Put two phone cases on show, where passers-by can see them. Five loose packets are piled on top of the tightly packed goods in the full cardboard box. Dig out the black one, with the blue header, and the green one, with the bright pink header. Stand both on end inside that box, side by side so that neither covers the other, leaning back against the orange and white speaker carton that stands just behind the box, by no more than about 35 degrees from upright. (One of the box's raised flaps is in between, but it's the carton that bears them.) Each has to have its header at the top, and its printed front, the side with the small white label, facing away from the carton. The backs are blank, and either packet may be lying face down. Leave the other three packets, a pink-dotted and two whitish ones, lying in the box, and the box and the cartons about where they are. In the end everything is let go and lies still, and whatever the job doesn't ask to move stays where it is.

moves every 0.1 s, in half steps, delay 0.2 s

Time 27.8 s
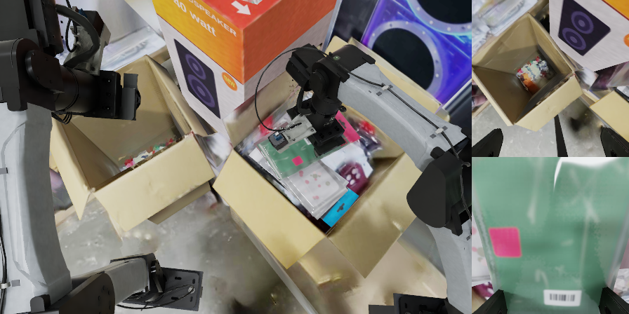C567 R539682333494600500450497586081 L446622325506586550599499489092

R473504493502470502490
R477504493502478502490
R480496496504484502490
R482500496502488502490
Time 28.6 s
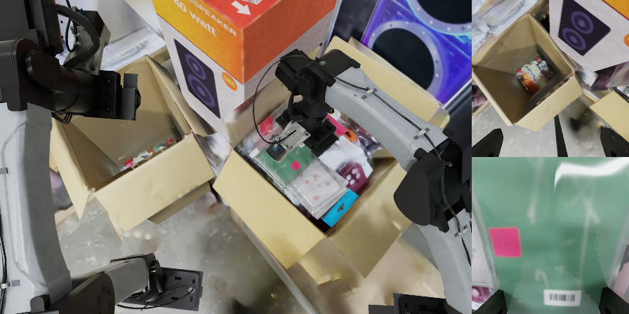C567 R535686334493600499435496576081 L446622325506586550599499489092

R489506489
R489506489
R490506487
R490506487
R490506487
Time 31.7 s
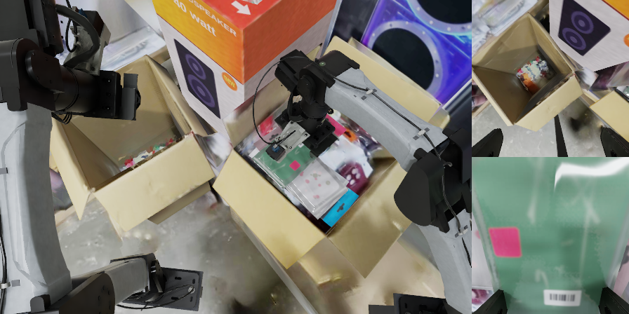C567 R535686334493600499435496575082 L446622325506586550599499489092

R488500486498496500509
R488498486
R485492488
R487488488500496502500
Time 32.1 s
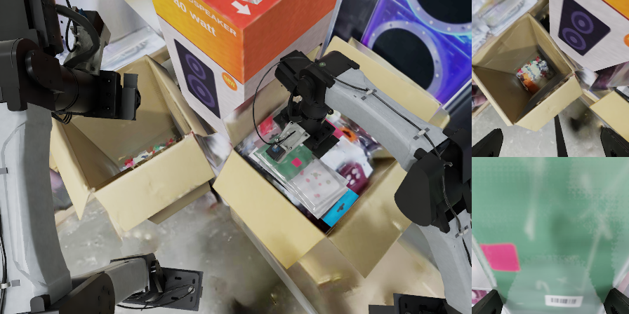C567 R535686334493600499434496575091 L446622325506586550599499489092

R485474490503498504500
R485460488507502507500
R488446486509518509500
R488430484511532511500
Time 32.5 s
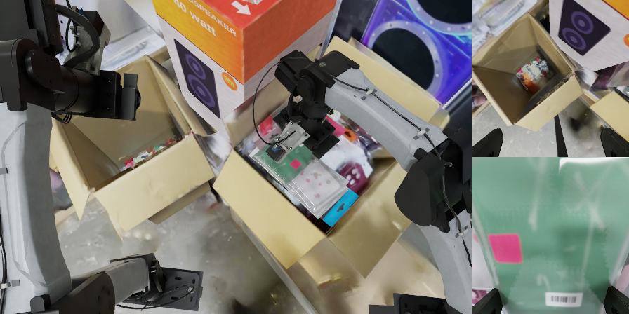C567 R535686334493600499435496575091 L446622325506586550599499489092

R490422485510558515500
R491418489512578518500
R495420489510594517500
R495426489508604517500
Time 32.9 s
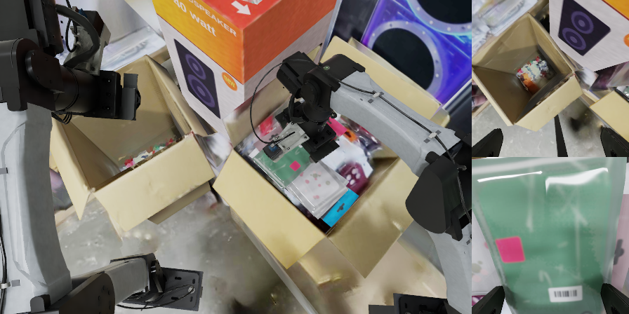C567 R535681331490599506457490590092 L446622325506586550599499489092

R495434487506610519500
R499438488504612519500
R503440490502614518500
R502440496502614518500
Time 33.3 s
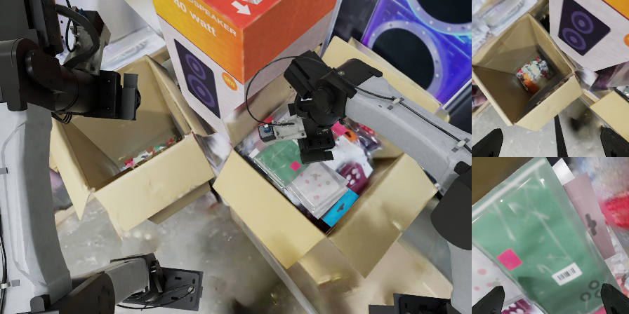C567 R535678328488599512501488599092 L446622325506586550599499489092

R502444496497614522500
R502446496495614524500
R504448498493614527500
R502450500492612529500
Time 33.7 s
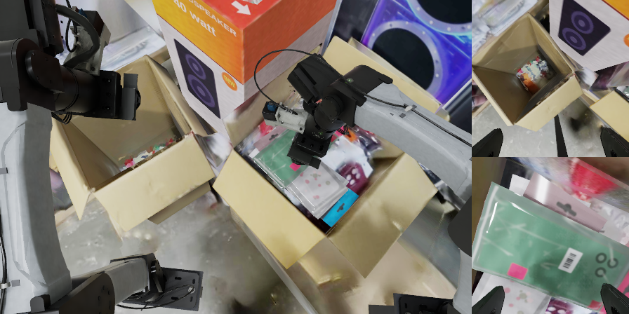C567 R535676326489598514553493585092 L446622325506586550599499489092

R502450498492612531500
R502452498490612531500
R502452498490612533500
R502456500490612533500
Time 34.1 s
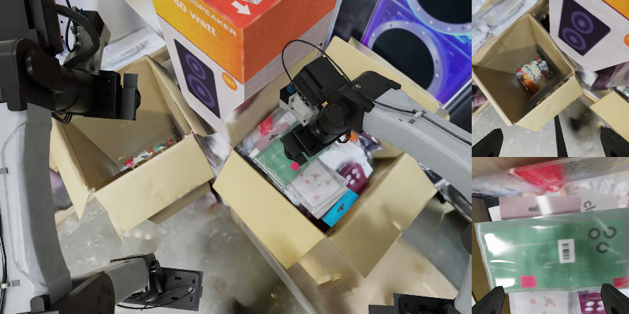C567 R534675324487598515589505546092 L446622325506586550599499489092

R502460500488612531500
R500462504486612531500
R495470505485612526500
R493478507483612522500
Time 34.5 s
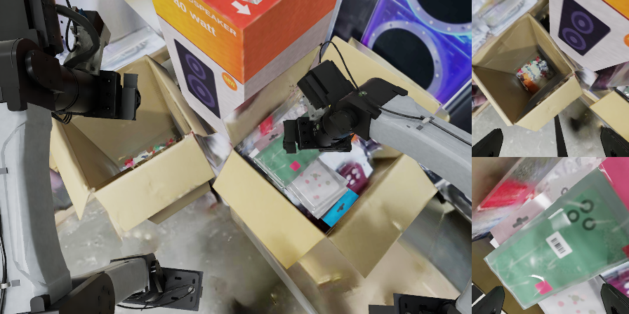C567 R533675323484597515598518493092 L446622325506586550599499489092

R493486511482602516500
R492494515482592512500
R492496519487572509500
R494494517491556505500
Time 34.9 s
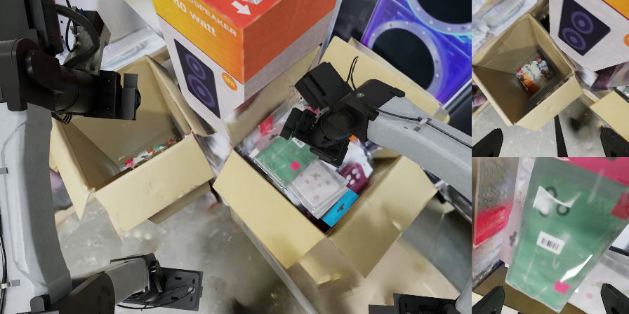C567 R530675324482598511581521445092 L446622325506586550599499489092

R494484515498536502500
R494478515504522500500
R496476514506514501500
R497476512506508499500
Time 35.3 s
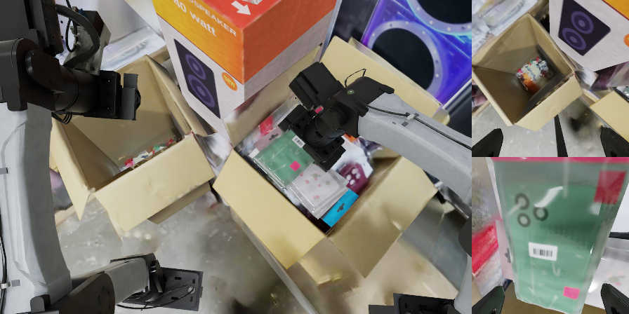C567 R529677324483598508567518428092 L446622325506586550599499489092

R497476512508506499500
R496476514508504499500
R497478512508504499500
R496478514508504499500
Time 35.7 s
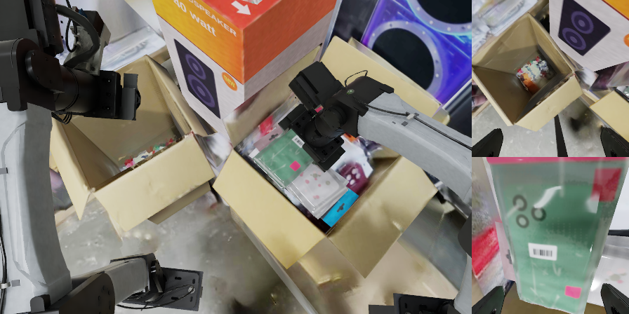C567 R529677324483598508566518427092 L446622325506586550599499489092

R497478512508504497500
R497478512508504497500
R496478514508504499500
R496478514508504499500
R496478514508504497500
R496478514508504497500
R498478514508504499500
R499478512508502499500
R499478512508502497500
R499478512508502497500
R499478512508502497500
R499478512508502497500
R499478512508502497500
R497480512506502499500
R499486508
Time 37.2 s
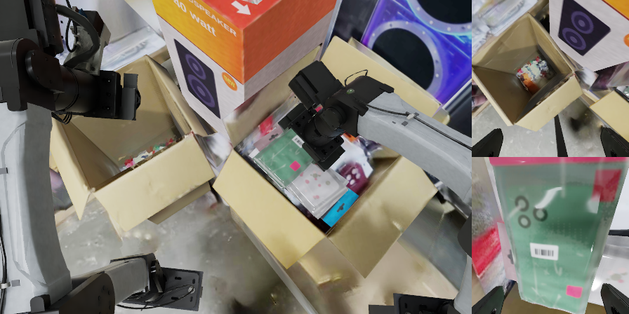C567 R529676325484598510566519427092 L446622325506586550599499489092

R500494504
hold
hold
R502502502498502498500
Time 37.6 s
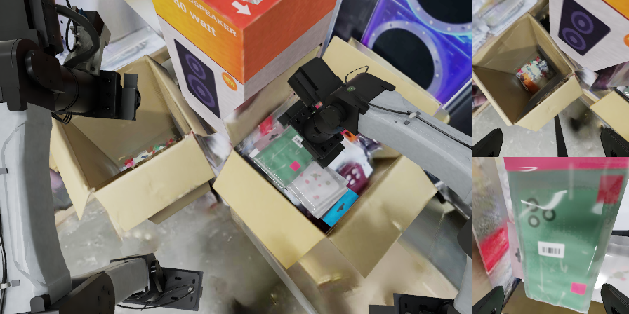C567 R529675326484598511566519427092 L446622325506586550599499489092

R502508502497504496500
R502518504495504493500
R503526504493504491500
R503532504491502491500
R502532504491502491500
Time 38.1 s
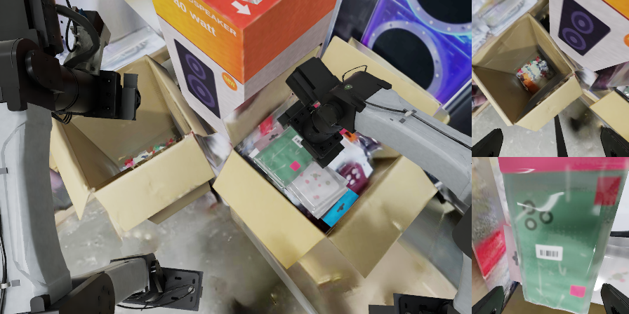C567 R529677326487599509565515426092 L446622325506586550599499489092

R500520504493502493500
R500516504495502495500
R499514506497502496500
R499514506
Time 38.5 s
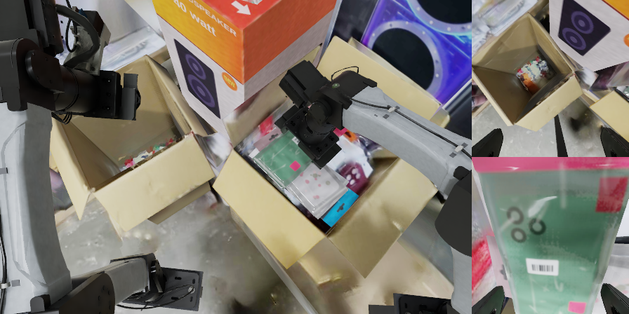C567 R530682327491600504565508425092 L446622325506586550599499489092

R500516504497502496500
R497512506495502495500
R495508507495502495500
R493506509495500495500
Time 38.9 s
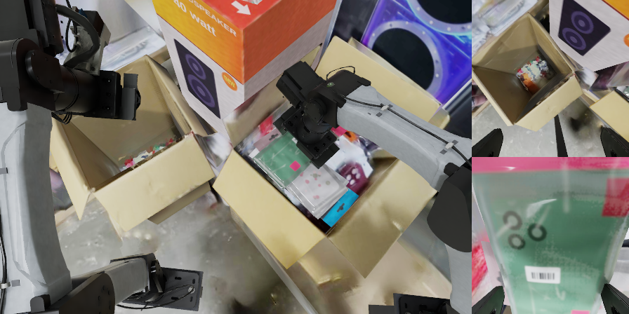C567 R529684327494600501565505424092 L446622325506586550599499489092

R493506507495500493500
R493506507493500493500
R495508505491500491500
R495508505493502493500
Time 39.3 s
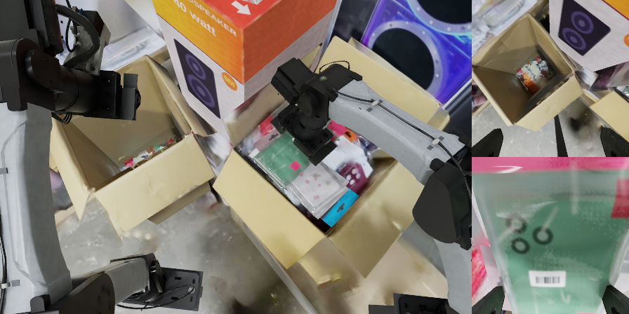C567 R529684328498600496565499424092 L446622325506586550599499489092

R497508506495502493500
R498506504497500496500
R498504502497500496500
R498504500
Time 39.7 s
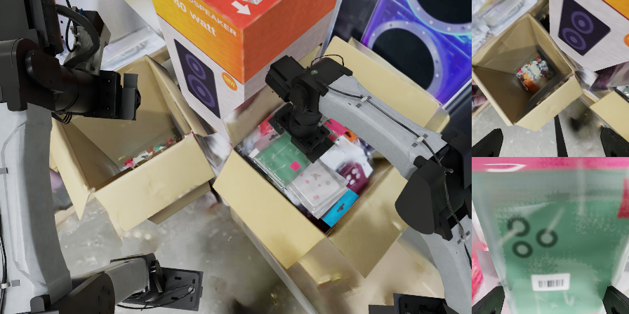C567 R528685328501600493565494424092 L446622325506586550599499489092

R498506502
R500506500
R500506500
R500506500
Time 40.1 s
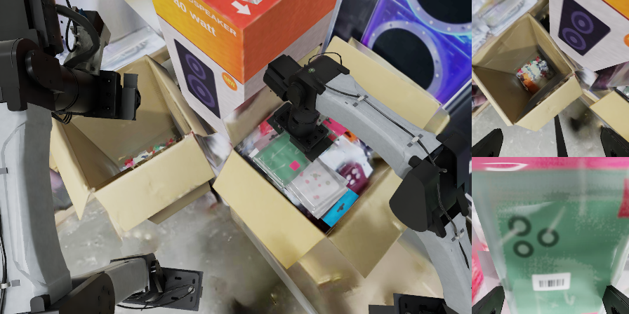C567 R528685328502600492565493424092 L446622325506586550599499489092

R500506500
R500504500
R500504500
R500506500
R500506500
R500506500
R500506500
R500504500
R500504500
R500504500
R500506500
R500506500
R500506498
R500504498
R502506498
R500506498
R502506498
R502506498
R502506498
R502506498
R502506498 L511504495502504500500
R502506498 L519510490502506498500
R502508496 L543520479506512497500
R502508496 L562524469511518495500
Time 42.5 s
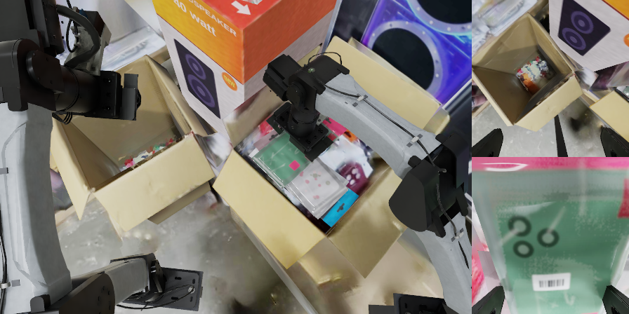C567 R528685328502600492565493424092 L448623325508586550599499487092

R505510495 L575526461513522493500
R505512495 L575528461511520491500
R505510495 L573530462509518491500
R502508496500500500476 L571534464507518491500
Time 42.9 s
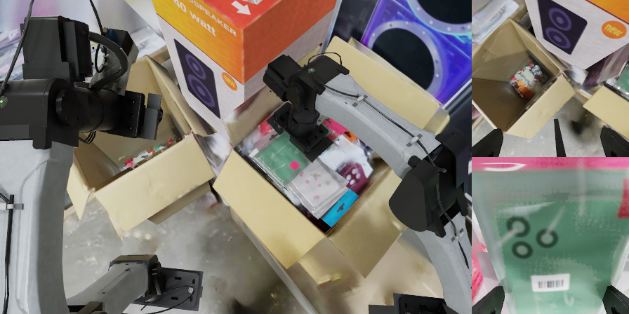C567 R529685328503600492565492425092 L458627320515582555597499475092

R502506496500500500476 L571536462507518491500
R507506493498500498487 L569536464509516491500
R507504493498500498487 L567534464509514493500
R507504493498500498487 L563536463509514495500
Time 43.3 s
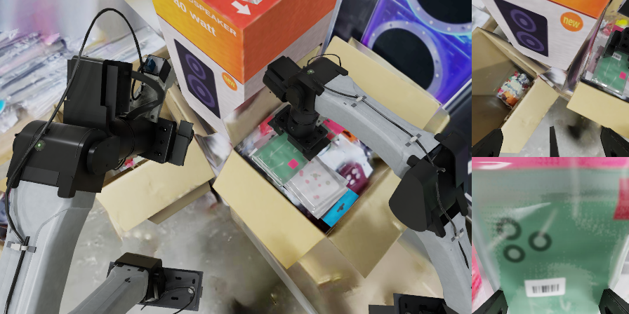C567 R528686328502600492565493424082 L472633314528578556591496460092

R507504493 L560536467509512495500
R507498493500500500490 L558538469509510495500
R507492491 L558538469509510495500
R507486491502500502490 L556538468508510497500
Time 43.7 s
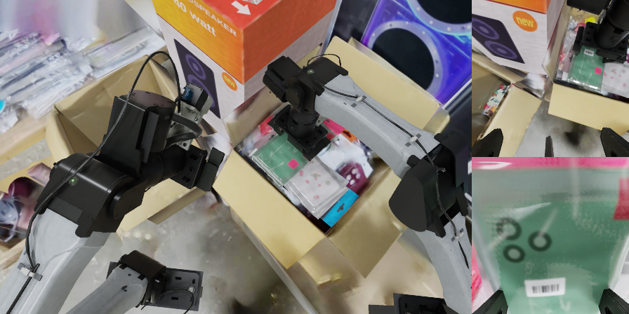C567 R528686328502600493565493424082 L485638308539573556584496447092

R507474493505500505490 L556538470508510497500
R509460493507500507490 L556536472508510497500
R507450495511498507490 L553536474508510497500
R504434502521492511490 L556536472511510495500
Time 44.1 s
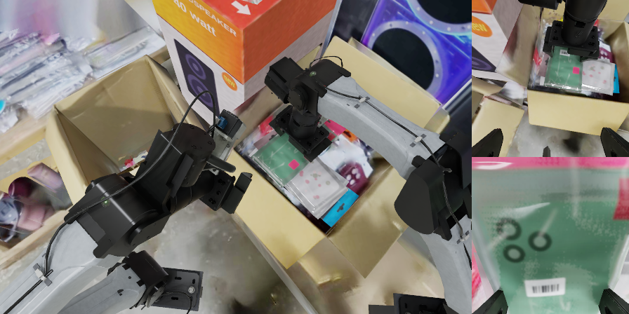C567 R529686327501600493565494424082 L498644301549569554577496436092

R503416510529486513490 L556538472511510495500
R504414515535478508490 L541534479508506499500
R504420517540470505490 L525528489506502501500
R504436517540466499490 L510518499
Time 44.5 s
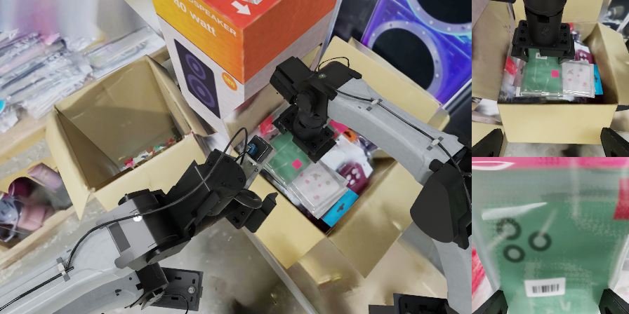C567 R530679329497600506569507428082 L510649295558563552568498427092

R506444517541462495490 L500514502
R508446519541462491490 L495510505500494502500
R510444519543462491490 L495508505
R510440521543462491490 L498508504
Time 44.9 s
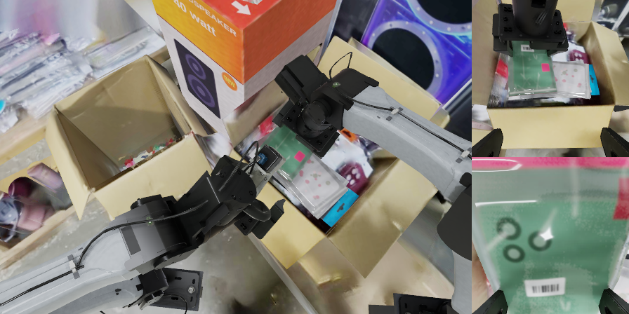C567 R529676332495597522579517441082 L511650295558562552568499427092

R512440520543460491490 L498508504
R510440521544460489490 L498506504
R512444520542460489490 L496506503
R510446519542460487490 L496506503
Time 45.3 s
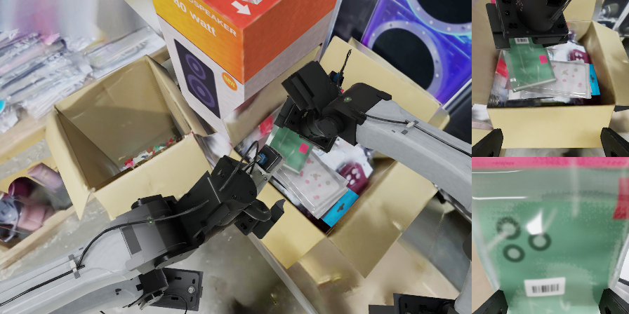C567 R530671337491590543589527464082 L511650295558563552568498427092

R512448520542462487490 L498506504
R514450522544462489490 L498506504
R515450524544462489490 L498506504
R515452524542462489490 L498506504
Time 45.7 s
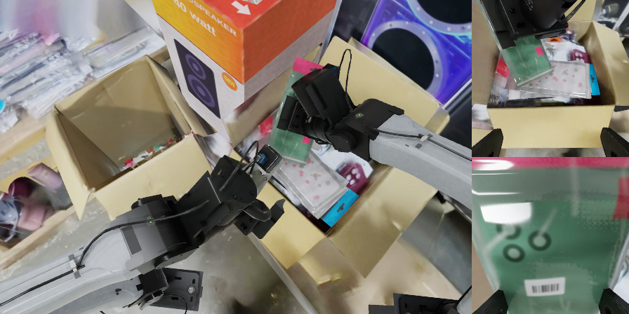C567 R529668340484580557594529485082 L511650295558563552568498427092

R519454526541462491490 L498506504
R519456528541462493490 L498506504
R515460526541460493490 L498504502
R511462525541458495490 L498504500
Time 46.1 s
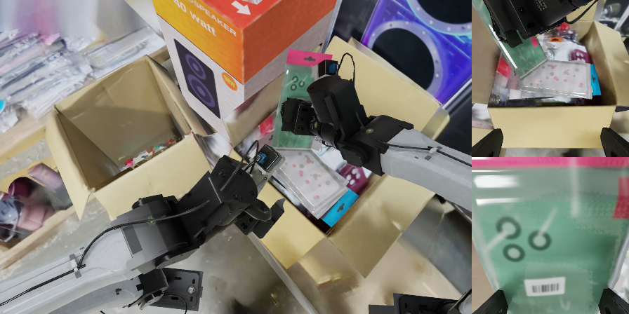C567 R530666346475567570596527507082 L511650295557563553569499428092

R509462525539458495490
R507464523539458495490
R505466523541456495490
R504480521539456493490
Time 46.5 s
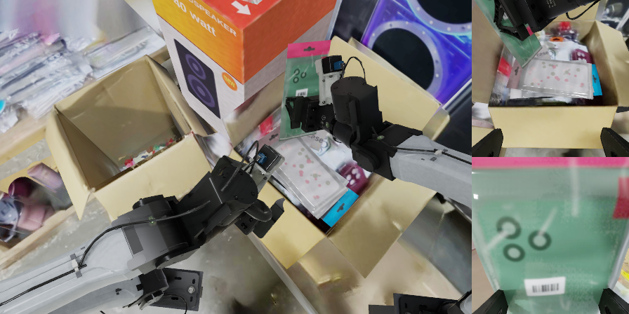C567 R532663353464551578593523528082 L510651296557563553569499428092

R502496520537456492490
R498514518533456490490
R498526514531456490490
R499530512525462489490
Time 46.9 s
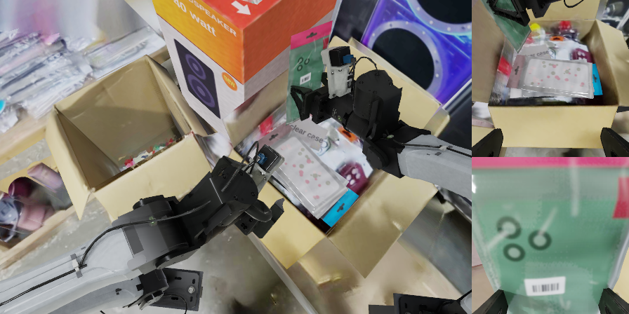C567 R533658360448531580585512551082 L510651295556563553570499428092

R497532512521466490490
R497540512513474491490
R497536512507480493490
R498524514505486495490
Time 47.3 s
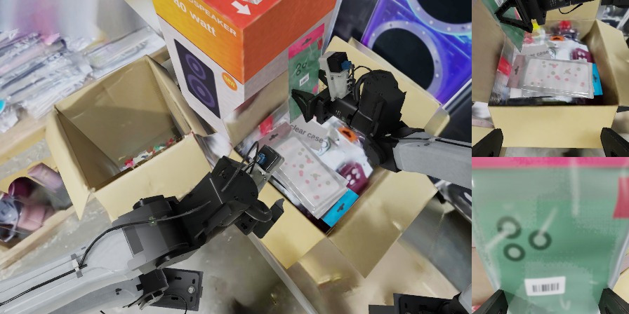C567 R533665362440528575579505561082 L510651295556563553570499428092

R498506516508490499490
R500494518508492499490
R500492518508494501490
R502490518508494501490
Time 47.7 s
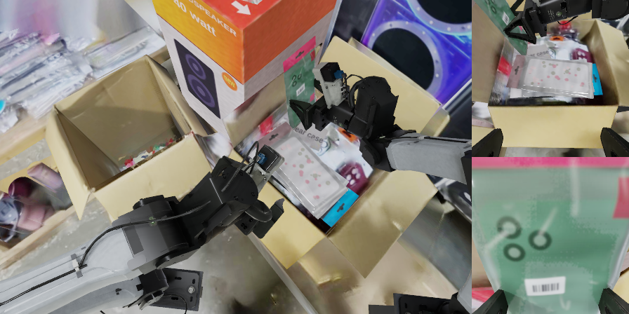C567 R532673362438532572577504564082 L510651295556563553570499428092

R502492518508494501490
R502492518508494501490
R502490518508496501490
R502486516508496501490
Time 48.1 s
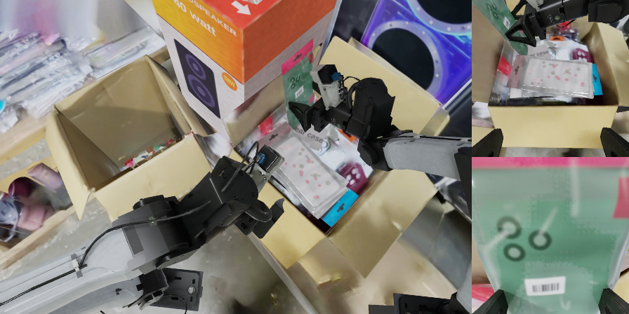C567 R532676362438533571576504564081 L510651295556563553570499428092

R502480516510496503490
R502476516510496503490
R502476516510496503490
R502476516508496503490
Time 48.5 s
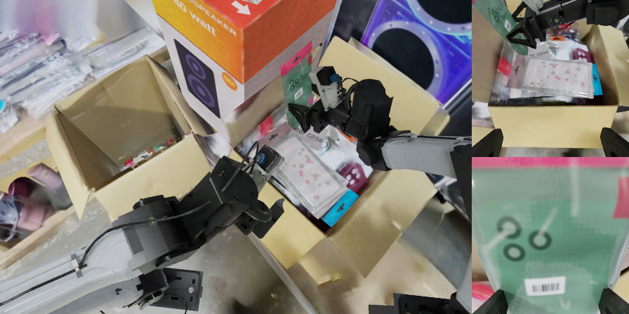C567 R532677363438534571576503564081 L510651295556563553570499428092

R502476514508496503490
R502476514510496503490
R502476514508496503490
R502478514508496503490
R502478514508496503490
R502478514508496503490
R502478514508496503490
R502478514508496503490
R503480510508496501490
R501488506506496501490
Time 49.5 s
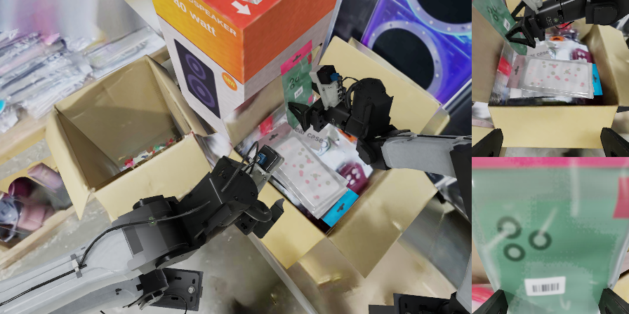C567 R532675364438532572576503565081 L510651295556563553570499428092

R500494502
R498496502
R500496502
R500496502
